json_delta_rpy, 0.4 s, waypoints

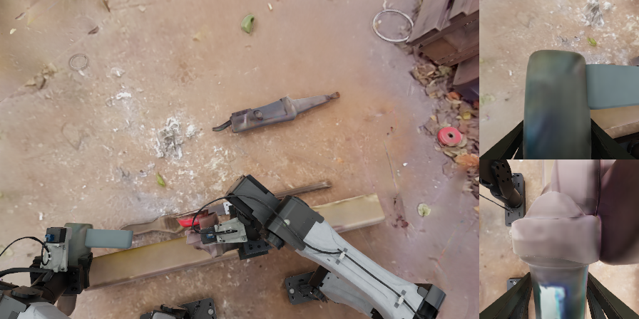R 165 -1 203, 2 41 -91, 100 -1 1, 70. L 203 382 179, 54 -10 -84, -27 -96 -6, 64. Camera 99 10 949, 31 -7 -95, -23 -97 0

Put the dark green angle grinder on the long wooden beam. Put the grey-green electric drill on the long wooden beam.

{"right": {"position": {"x": -10.5, "y": 51.9, "z": -24.1}, "rotation": {"roll": -0.9, "pitch": 2.4, "yaw": 7.3}, "grip": 0.31}, "left": {"position": {"x": -27.9, "y": -18.1, "z": -17.7}, "rotation": {"roll": -5.7, "pitch": -1.5, "yaw": -4.4}, "grip": 0.26}}
